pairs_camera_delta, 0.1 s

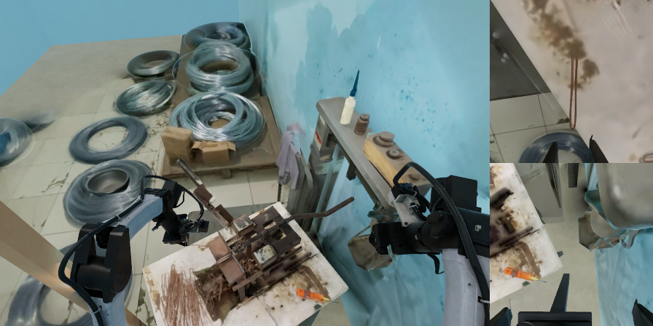R 348 178 607, 0 30 95, 100 -5 2, 92. L -209 273 906, 25 70 67, -3 69 -72, 22. Camera 865, -3 -71 -71

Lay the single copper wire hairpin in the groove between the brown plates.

L: position x=+2 y=-5 z=+1 rotation rx=+0.7 ry=+0.6 rz=+0.4 grip=-1
